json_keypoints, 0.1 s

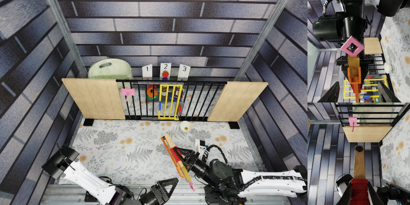R 125 -34 255, 63 78 0, 0 0 -100, 23. L 0 -15 247, 55 -84 -1, 2 3 -100, 59. Camera -128 70 886, 64 -1 -77, 0 -100 1
{"right": {"points": [49.7, -127.1, 255.1, 125.1, -33.7, 276.1, 125.0, -33.8, 233.1]}, "left": {"points": [-65.5, 85.1, 248.5, 0.9, -14.2, 207.2, -0.6, -16.5, 286.6]}}

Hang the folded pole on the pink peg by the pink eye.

{"right": {"points": [49.3, -127.1, 255.4, 124.3, -33.3, 264.7, 124.3, -33.5, 244.7]}, "left": {"points": [-61.6, 80.8, 249.6, 2.8, -19.5, 207.3, 1.7, -21.9, 287.5]}}
